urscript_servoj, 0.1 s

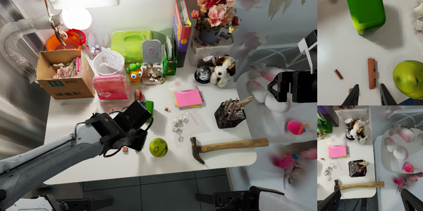R joints -12 77 98 -83 -6 -11, 281 -355 309, 49 0 -87, 0 -100 0, 95. L joints -49 94 62 -41 -1 -26, 229 53 65, 19 -19 -96, -41 -91 10, 33. Camera 55 -6 721, 41 -3 -91, -4 -100 2
servoj([-0.2114, 1.3443, 1.7167, -1.4406, -0.1014, -0.1917]) # right
rq_move(0) # right
servoj([-0.8537, 1.6487, 1.0740, -0.7224, -0.0190, -0.4480]) # left
rq_move(166) # left

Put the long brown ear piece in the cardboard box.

servoj([-0.8579, 1.6492, 1.0665, -0.7172, -0.0168, -0.4515]) # left
rq_move(168) # left
